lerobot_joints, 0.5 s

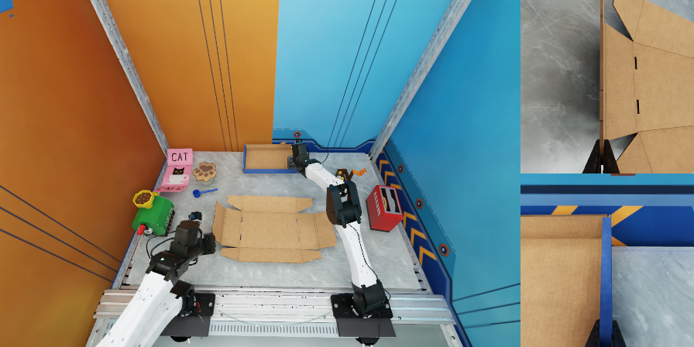R joints 18 150 126 -17 14 12, 654 -135 55, 77 0 -64, 0 -100 0, 8. L joints -17 34 24 -37 6 -26, 202 227 106, 62 -28 -73, -1 -93 36, 2. Camera -123 40 882, 64 1 -77, 1 -100 0
{"right_j1.pos": 17.9, "right_j2.pos": 149.7, "right_j3.pos": 125.7, "right_j4.pos": -17.4, "right_j5.pos": 14.2, "right_j6.pos": 11.7, "right_grip.pos": 9, "left_j1.pos": -16.6, "left_j2.pos": 34.0, "left_j3.pos": 24.0, "left_j4.pos": -37.5, "left_j5.pos": 5.7, "left_j6.pos": -25.8, "left_grip.pos": 3}

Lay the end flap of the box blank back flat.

{"right_j1.pos": 17.7, "right_j2.pos": 151.1, "right_j3.pos": 124.2, "right_j4.pos": -16.8, "right_j5.pos": 13.3, "right_j6.pos": 11.6, "right_grip.pos": 0, "left_j1.pos": -17.2, "left_j2.pos": 31.9, "left_j3.pos": 21.8, "left_j4.pos": -38.6, "left_j5.pos": 5.3, "left_j6.pos": -25.9, "left_grip.pos": 0}
